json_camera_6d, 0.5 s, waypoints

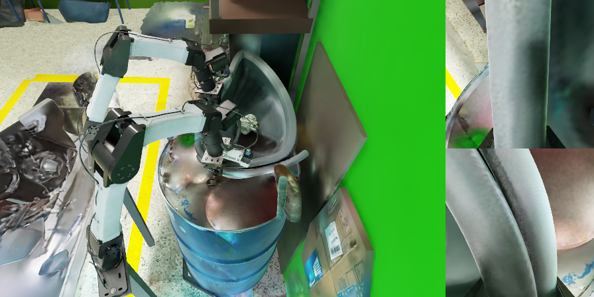R -2 58 884, 21 62 76, -30 78 -55, 55. L -32 -190 1095, 25 52 82, 90 19 -39, 38. Camera 858, 0 -64 -77
{"right": {"position": [-0.002, 0.058, 0.884], "rotation": [0.931, 0.116, -0.347, -0.302, 0.779, -0.550], "gripper": 0.055}, "left": {"position": [-0.032, -0.190, 1.095], "rotation": [0.355, -0.836, 0.419, 0.901, 0.186, -0.392], "gripper": 0.038}}

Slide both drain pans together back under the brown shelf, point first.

{"right": {"position": [0.018, 0.045, 0.890], "rotation": [0.935, 0.071, -0.348, -0.255, 0.815, -0.520], "gripper": 0.048}, "left": {"position": [-0.031, -0.201, 1.097], "rotation": [0.289, -0.884, 0.366, 0.932, 0.174, -0.317], "gripper": 0.031}}
